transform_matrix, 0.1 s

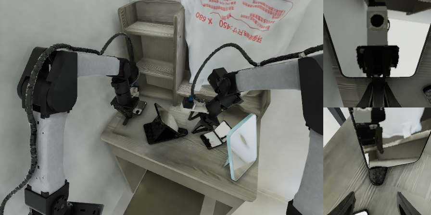R 321 -69 56, -10 63 -77, 99 16 0, 61. L 387 202 21, -2 1 -100, -20 -98 0, 17. Camera -87 -4 555, 70 9 -71, 8 -100 -4
right matrix: -0.126 0.987 -0.104 0.321 0.761 0.164 0.628 -0.069 0.637 0.000 -0.771 0.056; gripper: 0.061
left matrix: 0.979 -0.203 -0.025 0.387 -0.203 -0.979 0.007 0.202 -0.026 -0.002 -1.000 0.021; gripper: 0.017

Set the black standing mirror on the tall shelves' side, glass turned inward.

right matrix: -0.125 0.987 -0.103 0.321 0.761 0.162 0.629 -0.069 0.637 0.000 -0.771 0.056; gripper: 0.060
left matrix: 0.979 -0.203 0.004 0.392 -0.203 -0.979 -0.001 0.201 0.004 0.001 -1.000 0.042; gripper: 0.000
